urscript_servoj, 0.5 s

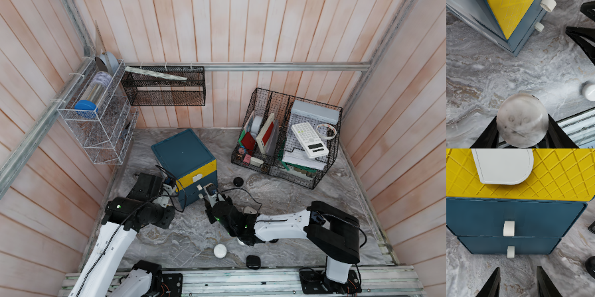R joints 67 107 57 23 32 13, 274 111 109, 78 48 -40, 54 -84 3, 39. L joints -15 52 58 -73 2 7, 184 253 180, 36 -13 -92, -38 -92 -2, 48. Camera -111 66 888, 63 -1 -78, -2 -100 0
servoj([1.1671, 1.8720, 0.9881, 0.4027, 0.5654, 0.2298]) # right
rq_move(152) # right
servoj([-0.2545, 0.9116, 1.0112, -1.2690, 0.0358, 0.1277]) # left
rq_move(129) # left

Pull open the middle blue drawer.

servoj([1.1797, 1.8975, 1.0175, 0.4460, 0.5782, 0.2259]) # right
rq_move(154) # right
servoj([-0.2472, 0.9002, 1.0120, -1.2586, 0.0654, 0.1421]) # left
rq_move(141) # left
